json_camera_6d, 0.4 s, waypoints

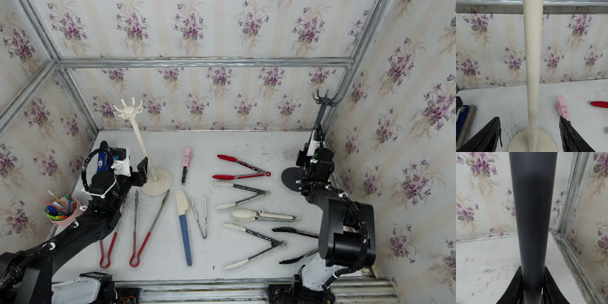R 311 -22 926, 15 -61 78, 99 13 -9, 18. L -315 26 837, 13 -68 72, 99 11 -7, 64. Camera 891, 2 -65 -76
{"right": {"position": [0.311, -0.022, 0.926], "rotation": [0.047, -0.781, -0.623, 0.988, 0.128, -0.086], "gripper": 0.018}, "left": {"position": [-0.315, 0.026, 0.837], "rotation": [0.031, -0.724, -0.689, 0.991, 0.113, -0.075], "gripper": 0.064}}

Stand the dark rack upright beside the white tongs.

{"right": {"position": [0.288, -0.003, 0.857], "rotation": [0.032, -0.724, -0.689, 0.992, 0.105, -0.064], "gripper": 0.000}, "left": {"position": [-0.316, 0.026, 0.834], "rotation": [0.032, -0.719, -0.694, 0.991, 0.114, -0.072], "gripper": 0.064}}
